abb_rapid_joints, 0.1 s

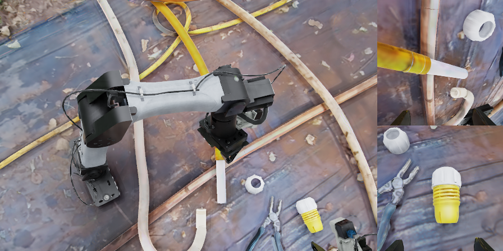R joints -20 139 122 -86 -39 -106, 437 -238 91, 5 65 -76, 99 -13 -4, 68. L joints -11 108 87 -74 24 -20, 312 64 120, -15 -38 -91, 20 -92 35, 60. Camera 150 -75 1003, 13 25 -96, 89 -45 0
T_ROB_R: MoveAbsJ [-19.6,138.5,121.8,-85.6,-38.9,-105.9], vmax, fine, tool0;
T_ROB_R: g_MoveTo 67.6;
T_ROB_L: MoveAbsJ [-11.3,107.9,86.7,-73.6,23.7,-20.4], vmax, fine, tool0;
T_ROB_L: g_MoveTo 60.2;

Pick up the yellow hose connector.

T_ROB_R: MoveAbsJ [-20.0,140.9,123.5,-85.0,-40.3,-107.4], vmax, fine, tool0;
T_ROB_R: g_MoveTo 68.1;
T_ROB_L: MoveAbsJ [-10.8,107.9,87.4,-73.8,27.3,-16.3], vmax, fine, tool0;
T_ROB_L: g_MoveTo 59.6;
